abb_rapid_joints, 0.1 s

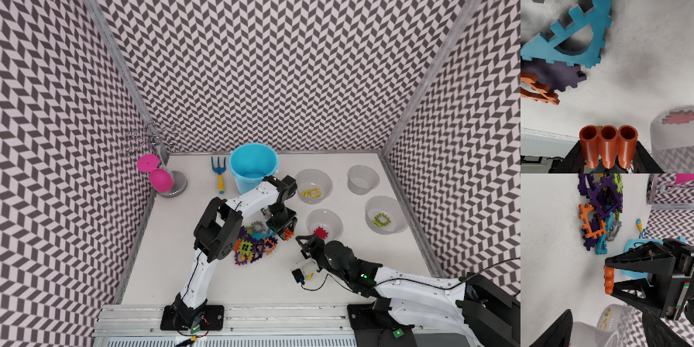R joints 54 62 15 17 11 -85, 207 -64 97, 63 59 -50, 36 35 87, 64. L joints -41 124 100 -68 25 -82, 263 -19 68, -32 -31 -90, 67 -74 2, 43. Camera -103 74 892, 63 1 -78, 0 -100 -1
T_ROB_R: MoveAbsJ [54.4,62.2,15.5,16.7,10.6,-85.0], vmax, fine, tool0;
T_ROB_R: g_MoveTo 64.1;
T_ROB_L: MoveAbsJ [-40.8,124.2,100.2,-67.6,25.1,-82.4], vmax, fine, tool0;
T_ROB_L: g_MoveTo 43.2;

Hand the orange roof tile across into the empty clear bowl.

T_ROB_R: MoveAbsJ [54.0,74.9,18.0,31.1,10.7,-85.2], vmax, fine, tool0;
T_ROB_R: g_MoveTo 63.9;
T_ROB_L: MoveAbsJ [-41.0,124.0,100.6,-69.0,26.7,-83.1], vmax, fine, tool0;
T_ROB_L: g_MoveTo 23.6;
